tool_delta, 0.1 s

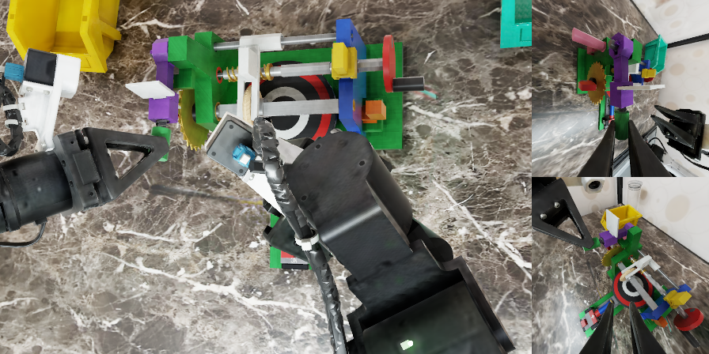R -158 515 56, -67 58 48, 58 0 81, 22. L -287 512 68, 63 70 34, 73 -69 6, 17. Camera 692, -31 95 8, 95 32 0

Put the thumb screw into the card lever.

R500500500500500500501 L506498501521503510483
